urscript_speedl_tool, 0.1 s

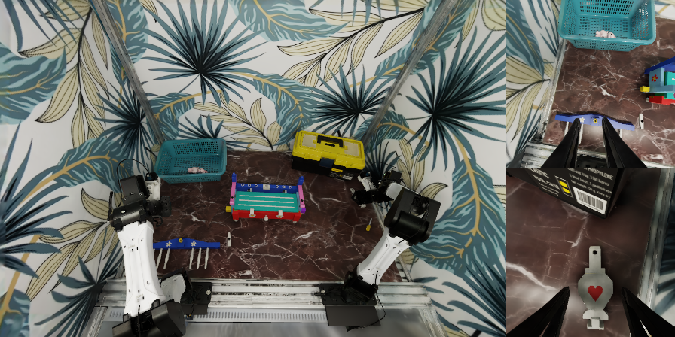R 556 865 530, -11 88 46, 98 1 22, 74. L -314 656 355, -10 82 56, 99 0 16, 32. Camera 893, 2 78 63, 100 -2 0

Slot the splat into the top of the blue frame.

speedl(in_tool([-0.009, -0.001, 0.017, 0.00, 0.00, 0.00]), a=5) # right
rq_move(51) # right
speedl(in_tool([0.000, 0.000, 0.000, 0.00, 0.00, 0.00]), a=5) # left
rq_move(166) # left
